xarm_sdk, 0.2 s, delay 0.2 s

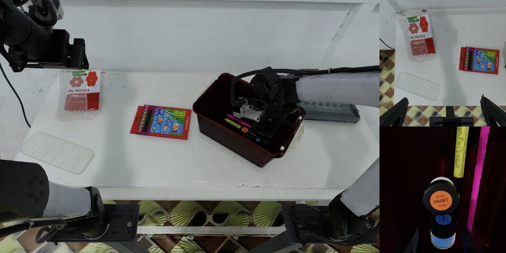R 266 -153 39, 5 9 -99, 82 -57 -1, 52. L 267 350 320, 48 0 -88, -2 -100 -1, 92. Camera -130 75 654, 58 -1 -82, 0 -100 2
right.set_servo_cartesian([265.9, -152.6, 39.1, -179.5, -6.2, 55.1])
right.set_gripper_position(483)
left.set_servo_cartesian([267.4, 349.8, 320.5, -179.6, -28.5, -1.2])
left.set_gripper_position(850)

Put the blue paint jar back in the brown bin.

right.set_servo_cartesian([263.7, -155.4, 154.7, -181.0, -9.4, 55.0])
right.set_gripper_position(488)
left.set_servo_cartesian([267.4, 349.8, 320.6, -179.7, -28.5, -1.1])
